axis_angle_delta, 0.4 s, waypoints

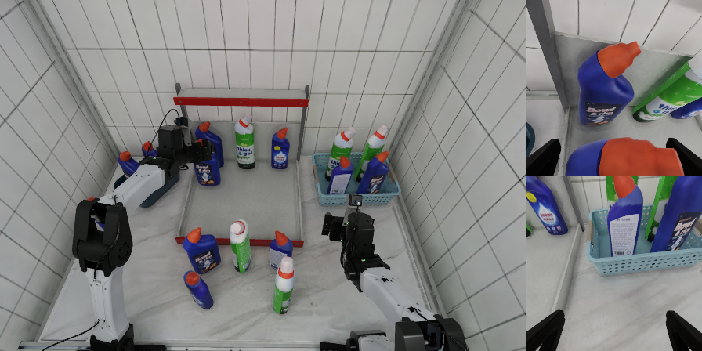R 362 -298 142, 90 -6 -44, -8 -100 -3, 92. L 601 171 202, 83 -26 -49, -14 -95 26, 92. Camera -116 -57 900, 65 1 -76, 1 -100 0

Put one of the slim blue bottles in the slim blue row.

right position: -2.0 3.0 3.3; rotation: -0.02 0.92 -0.39 3.5
left position: -2.8 0.7 -0.2; rotation: 0.21 0.98 0.00 3.8; gripper: 9.2
